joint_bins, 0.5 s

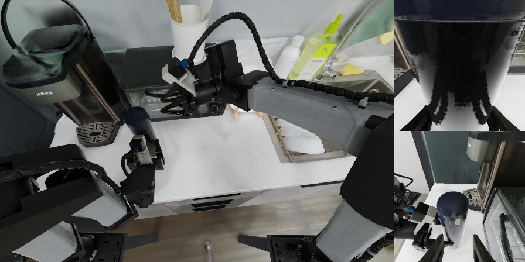R joints 33 114 90 -10 -60 -31, 342 87 228, -14 95 -27, 99 14 1, 36. L joints -50 111 14 83 -57 -11, 302 169 73, 98 14 -14, 14 -99 -2, 64. Camera 54 -5 563, 52 1 -85, 1 -100 -1

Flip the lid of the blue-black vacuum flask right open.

128 128 128 128 128 128 97 129 97 129 94 130 127 135
